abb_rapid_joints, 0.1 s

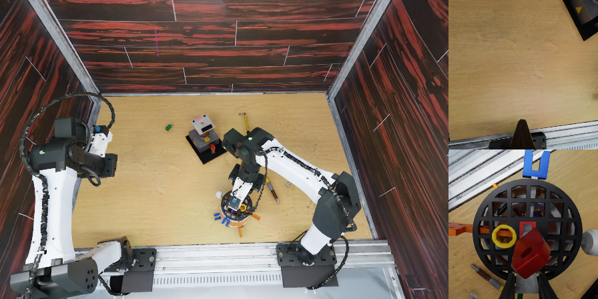R joints 42 96 83 -83 -14 -111, 178 -89 155, -24 11 -97, 47 88 -1, 22. L joints 9 68 79 -82 11 9, 230 309 249, 33 -14 -93, -6 -99 13, 0. Camera -108 -8 936, 50 -3 -86, -3 -100 1
T_ROB_R: MoveAbsJ [42.5,96.1,83.4,-82.7,-14.1,-110.6], vmax, fine, tool0;
T_ROB_R: g_MoveTo 22.5;
T_ROB_L: MoveAbsJ [8.8,67.9,78.7,-82.2,11.1,9.1], vmax, fine, tool0;
T_ROB_L: g_MoveTo 0.0;

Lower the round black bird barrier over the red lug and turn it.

T_ROB_R: g_MoveTo 21.5;
T_ROB_L: MoveAbsJ [6.1,69.4,78.5,-84.3,22.6,14.1], vmax, fine, tool0;
